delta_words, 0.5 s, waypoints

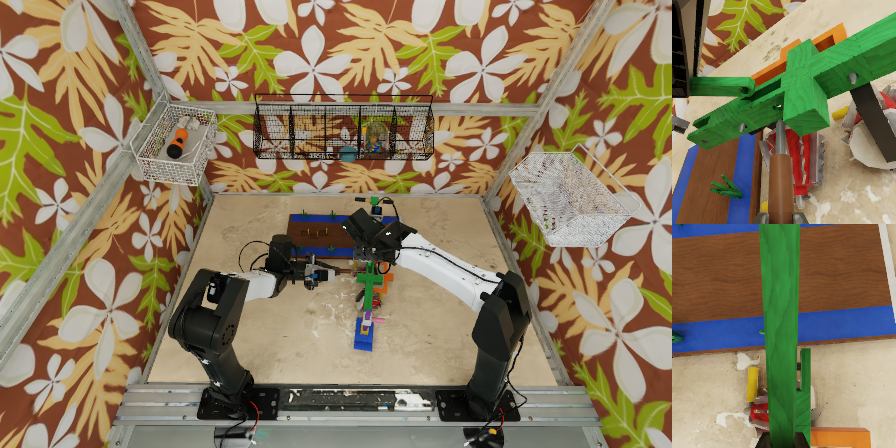R 108 704 481, 5 82 57, 99 1 -10, 9. L 7 759 436, 95 27 15, -4 59 -81, 12. Camera 874, 1 78 63, 100 -1 0

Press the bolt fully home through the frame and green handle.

R right 3 near 1 cw 2 tipright 1 close 9 L right 0 close 12
